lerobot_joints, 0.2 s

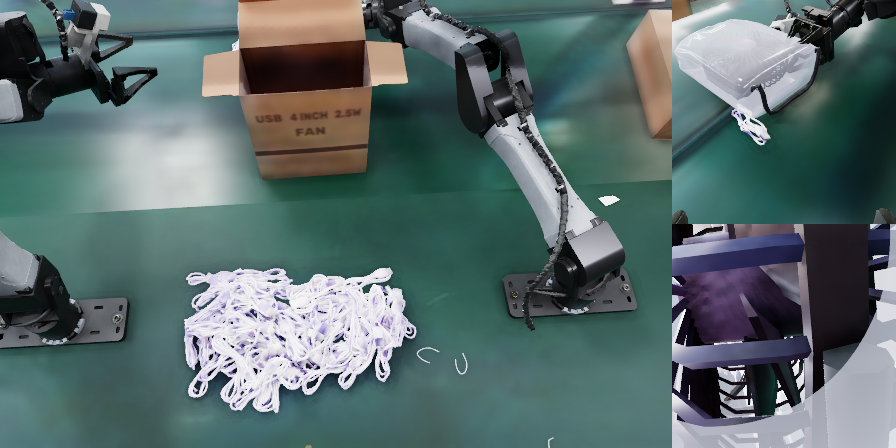R joints 24 168 143 0 -50 72, 581 -4 50, 23 93 -28, -8 -26 -96, 41. L joints 2 97 48 20 55 25, 411 278 149, 53 -80 -28, -83 -55 1, 85. Camera -235 -30 809, 43 -1 -90, -6 -100 -2
{"right_j1.pos": 23.7, "right_j2.pos": 167.8, "right_j3.pos": 143.0, "right_j4.pos": -0.4, "right_j5.pos": -49.7, "right_j6.pos": 71.5, "right_grip.pos": 44, "left_j1.pos": 2.4, "left_j2.pos": 97.2, "left_j3.pos": 47.6, "left_j4.pos": 20.2, "left_j5.pos": 55.2, "left_j6.pos": 24.6, "left_grip.pos": 91}

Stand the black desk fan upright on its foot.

{"right_j1.pos": 23.6, "right_j2.pos": 167.3, "right_j3.pos": 142.6, "right_j4.pos": -0.6, "right_j5.pos": -49.9, "right_j6.pos": 71.4, "right_grip.pos": 0, "left_j1.pos": 2.4, "left_j2.pos": 97.2, "left_j3.pos": 47.6, "left_j4.pos": 20.2, "left_j5.pos": 55.2, "left_j6.pos": 24.6, "left_grip.pos": 92}
